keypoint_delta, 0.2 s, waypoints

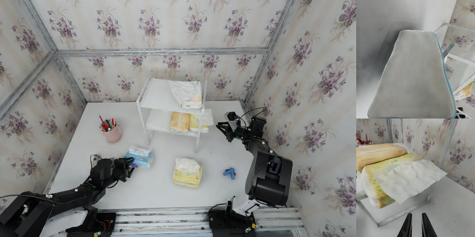R 216 685 528, -72 27 64, 64 -7 76, 14. L -222 803 380, 50 46 73, 5 -86 51, 40. Camera 870, 1 77 64, 100 -1 0

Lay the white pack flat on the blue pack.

R497507529497494496482500481 L500501501495505499496495505
